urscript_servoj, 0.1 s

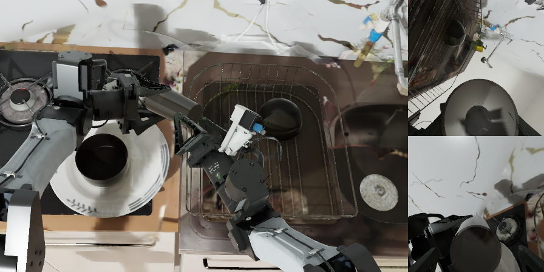R joints 27 88 32 57 -2 49, 388 -25 223, 87 48 3, 34 -56 -76, 91. L joints -6 106 75 -4 64 -85, 437 33 212, 26 -93 -25, 50 -9 86, 58. Camera -14 2 915, 47 -6 -88, -1 -100 7
servoj([0.4708, 1.5317, 0.5581, 1.0023, -0.0339, 0.8614]) # right
rq_move(3) # right
servoj([-0.0997, 1.8546, 1.3039, -0.0644, 1.1233, -1.4837]) # left
rq_move(93) # left

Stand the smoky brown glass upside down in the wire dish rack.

servoj([0.4788, 1.6017, 0.6385, 0.9985, -0.0241, 0.8496]) # right
rq_move(0) # right
servoj([-0.0997, 1.8546, 1.3039, -0.0644, 1.1233, -1.4821]) # left
rq_move(139) # left
